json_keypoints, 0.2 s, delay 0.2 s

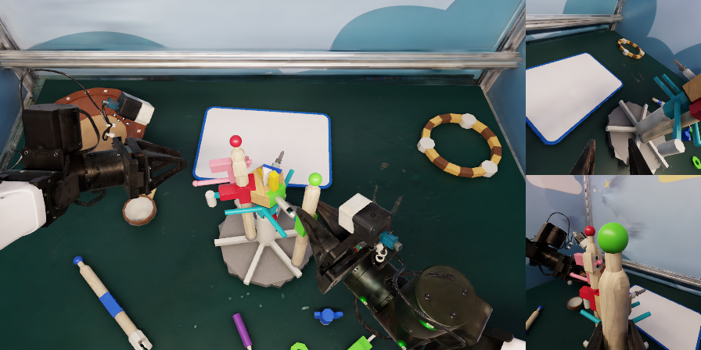R 241 -60 248, 79 61 5, 61 -79 1, 18. L 380 150 171, 39 -85 -34, -77 -51 40, 32. Camera 4 10 703, 54 -1 -84, -1 -100 1
{"right": {"points": [146.3, -133.5, 241.5, 229.3, -45.1, 247.9, 252.5, -74.9, 248.2]}, "left": {"points": [332.8, 252.5, 211.9, 359.7, 136.7, 181.3, 399.6, 163.2, 160.7]}}

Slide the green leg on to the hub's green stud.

{"right": {"points": [139.7, -135.4, 241.1, 227.7, -53.3, 244.8, 240.1, -69.0, 245.1]}, "left": {"points": [333.0, 252.6, 211.9, 359.8, 136.7, 181.4, 399.7, 163.2, 160.6]}}
